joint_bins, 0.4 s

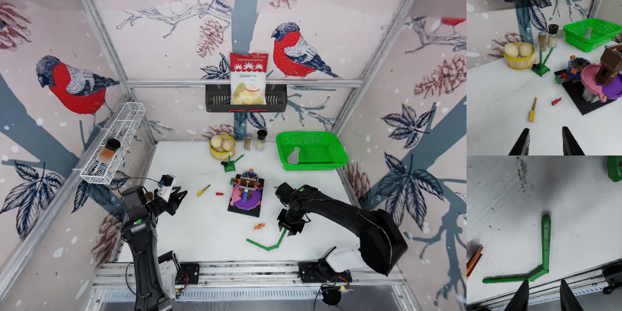R joints 34 83 51 -64 -14 68, 146 -160 65, -22 14 -96, -57 -82 1, 31. L joints 26 44 40 -35 55 33, 252 273 232, 75 -54 -38, -58 -82 3, 31. Camera -127 74 901, 65 -1 -76, -1 -100 1

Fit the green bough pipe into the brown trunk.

128 128 128 128 128 128 87 130 127 129 126 129 132 84
